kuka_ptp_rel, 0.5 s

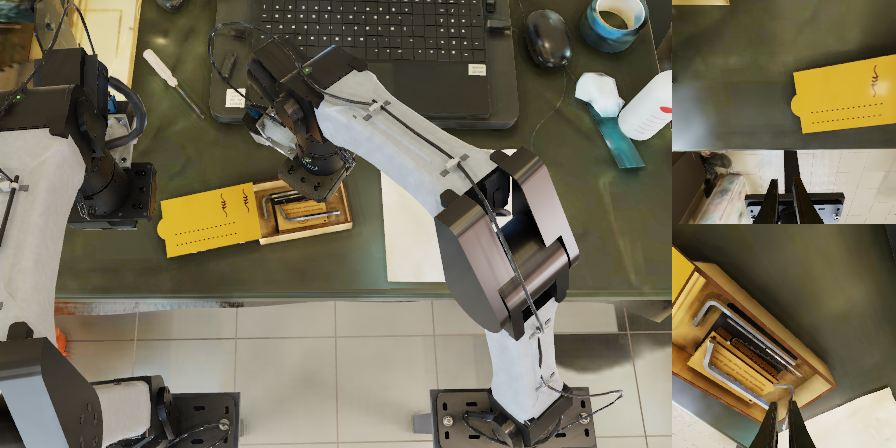R joints 38 119 96 -67 0 -17, 310 16 41, 0 -1 -100, 82 -57 0, 9. L joints 5 83 67 -74 0 5, 239 251 104, -1 0 -100, 1 -100 0, 12. Camera -7 23 823, 31 -3 -95, -2 -100 3

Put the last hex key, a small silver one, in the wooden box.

R: PTP_REL {A1 -0.08, A2 0.30, A3 0.47, A4 -0.20, A5 0.00, A6 -0.01}
R: GRIP(0.0)
L: GRIP(11.3)
